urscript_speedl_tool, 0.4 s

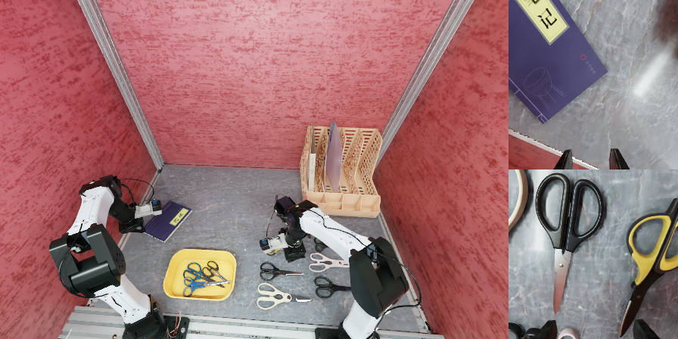R 125 783 325, -8 99 -9, -15 7 99, 55. L -427 733 400, 16 99 6, 45 -1 -89, 29. Camera 862, 0 72 69, 100 0 0

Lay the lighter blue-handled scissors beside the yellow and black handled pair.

speedl(in_tool([0.226, -0.057, 0.013, -0.07, 0.11, -0.04]), a=5) # right
rq_move(101) # right
speedl(in_tool([0.000, 0.000, 0.000, 0.00, 0.00, 0.00]), a=5) # left
rq_move(173) # left
